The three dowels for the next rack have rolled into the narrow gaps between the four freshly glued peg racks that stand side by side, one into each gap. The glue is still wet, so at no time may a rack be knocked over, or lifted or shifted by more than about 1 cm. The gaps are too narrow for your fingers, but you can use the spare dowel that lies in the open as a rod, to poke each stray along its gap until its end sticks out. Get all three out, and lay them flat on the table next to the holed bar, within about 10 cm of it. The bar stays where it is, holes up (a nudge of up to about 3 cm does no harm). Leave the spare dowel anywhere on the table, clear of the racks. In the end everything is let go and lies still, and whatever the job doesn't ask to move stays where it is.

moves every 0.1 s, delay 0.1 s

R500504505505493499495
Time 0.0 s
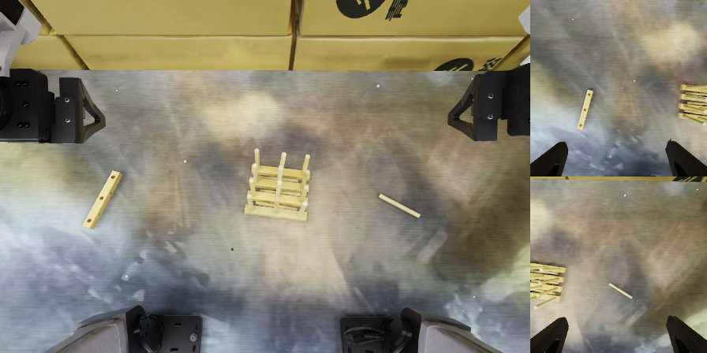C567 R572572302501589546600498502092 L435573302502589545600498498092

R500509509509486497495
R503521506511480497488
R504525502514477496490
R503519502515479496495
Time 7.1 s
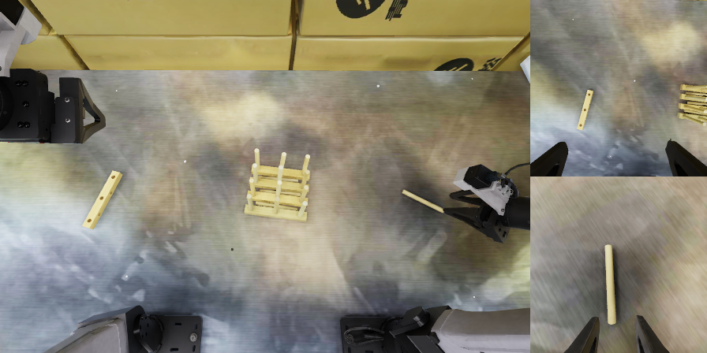C567 R596635293454579540555491583034 L435573302502589545600498498092

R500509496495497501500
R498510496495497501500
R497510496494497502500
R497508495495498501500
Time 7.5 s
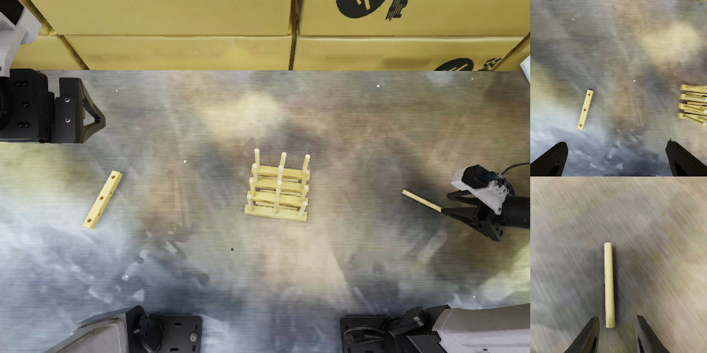C567 R596638294452579538554493584034 L435573302502589545600498498092

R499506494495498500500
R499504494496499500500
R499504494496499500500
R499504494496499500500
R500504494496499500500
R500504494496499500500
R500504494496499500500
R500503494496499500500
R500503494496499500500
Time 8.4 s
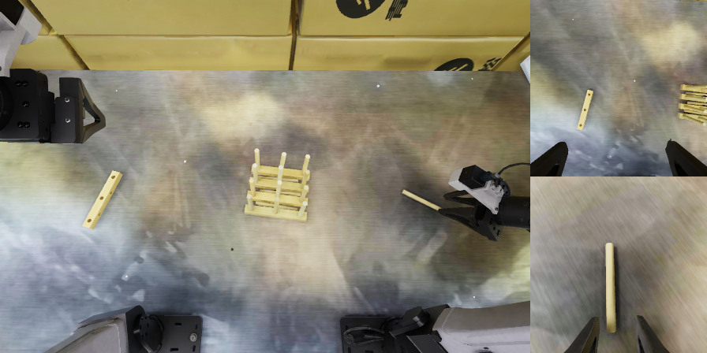C567 R596639294450579536553495584034 L435573302502589545600498498092

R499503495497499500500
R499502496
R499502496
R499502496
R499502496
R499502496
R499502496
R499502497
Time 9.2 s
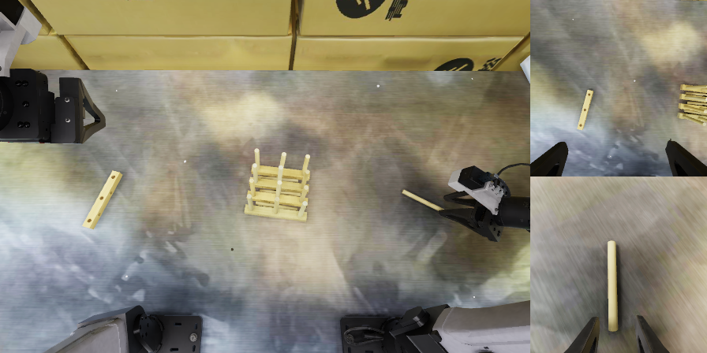C567 R596639293450580535553495585034 L435573302502589545600498498092

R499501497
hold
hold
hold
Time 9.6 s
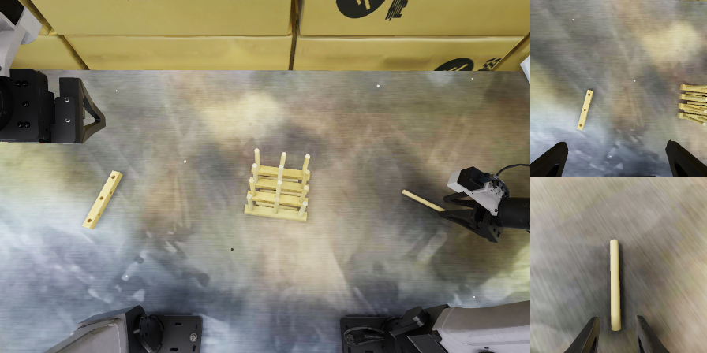C567 R596640293450580534552497585034 L435573302502589545600498498092

hold
R498501499503504504500
R496502499506508508500
R497504498506509510500
R498506498505509510500
R500506500504506507500
R498505502504504505500
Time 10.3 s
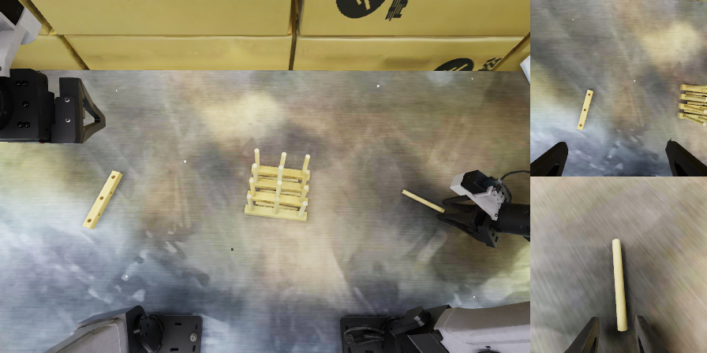C567 R595641291447576537557500582034 L435573302502589545600498498092

R498503503504503504500
R499502503504503503500
R499501502504503502500
R500501502504503502500
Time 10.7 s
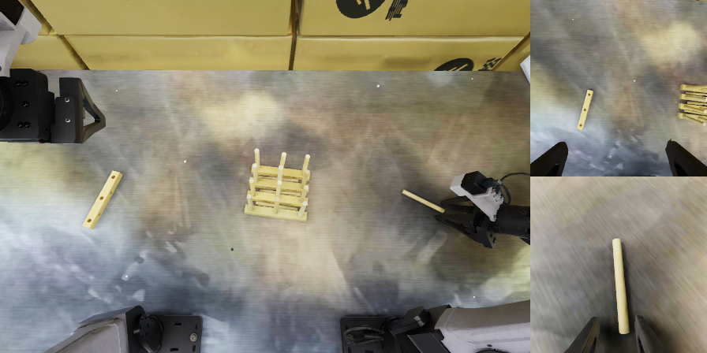C567 R595642291445575537557501582034 L435573302502589545600498498092

R500500503504503502500
R500500503504503502500
R500501502504503502500
R500501502504503502500
R500500502504503502500
R500500502504503502500
R500501502504503502500
R500501502504503502500
R500501502504503502500
R500501502504503502500
R500501502504503502500
R499501502503503501500
R499501502503502501500
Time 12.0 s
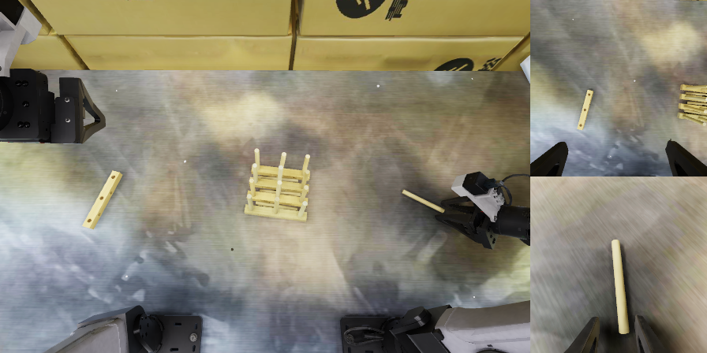C567 R595642291445574539558501581034 L435573302502589545600498498092

R501500502
R502500503
R502500502
R502500502
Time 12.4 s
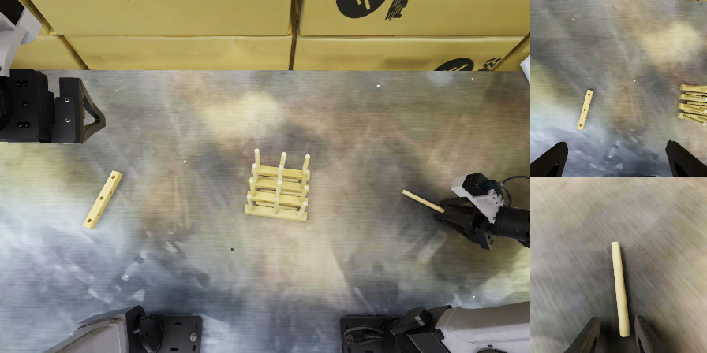C567 R594642291444572541559500581034 L435573302502589545600498498092

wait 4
R502503501 L499500500500499500500
R502505500500499500500 L498500500500497500500
R506504502500499499485 L499505504499491500500
R510501505501499498485 L500510507498484500500
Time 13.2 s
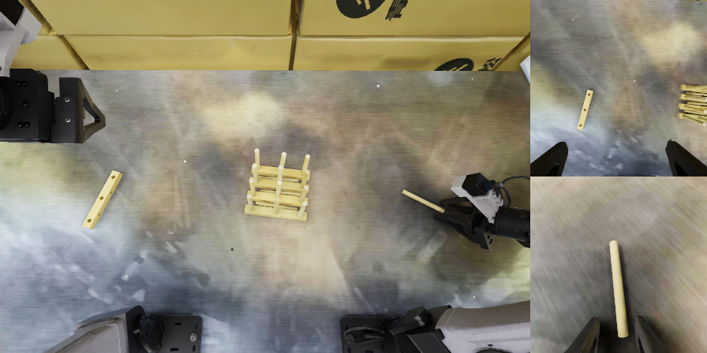C567 R594643292444572541559500580031 L435573302502589545600498499092

R511499506501500497472 L508522510495479499493
R511499505501499496480 L514532512492475498493
R509499503501499496492 L510529510492478499500
R507499502500499497492 L512529510492476498495
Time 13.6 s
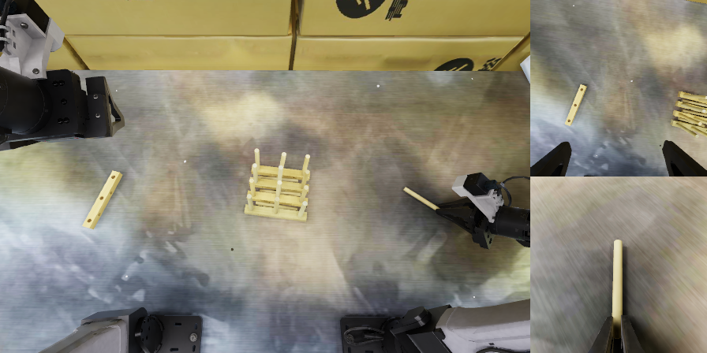C567 R595643292443571542560500580008 L440579304499592540599496513086

R506498501499500498492 L515528509492474497495
R506498501 L513523506493479498500
R504485499 L515526506492477497494
R502472498498500498492 L516529505491475496494
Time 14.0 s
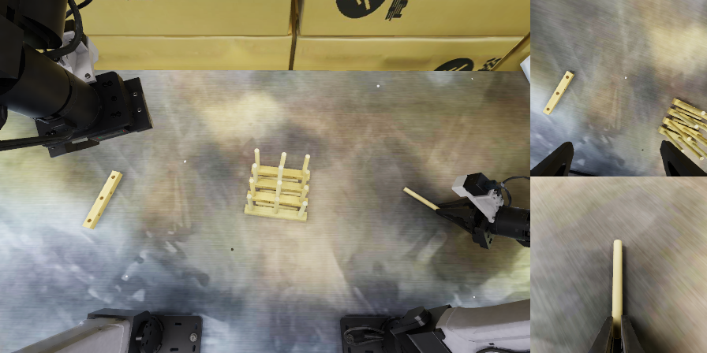C567 R595643292443571542559500580008 L447586307496595531595494531080

R502471497498500498492 L513524504492480497500
R491472497495496495492 L517527503491480495495
R479478497492492492492 L520528503491479494495
R477484495491491492492 L521526502492482494500
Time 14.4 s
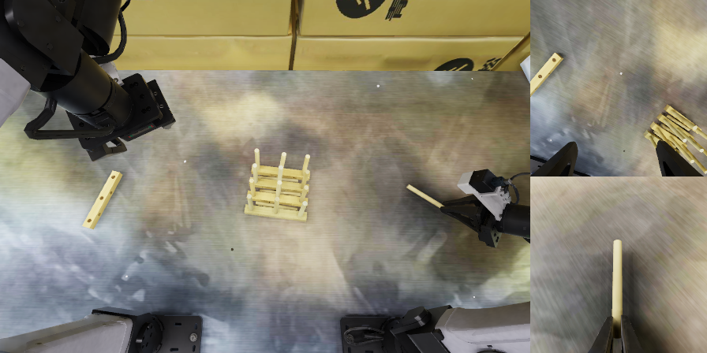C567 R595638293445572542559498581008 L452593309496597524587491548073

R470488503492488488492 L525530503491480492494
R467493507494488484492 L526533504490477490494
R462492510496485481492 L530535504490476489492
R464490513499485478492 L531537504489476488495
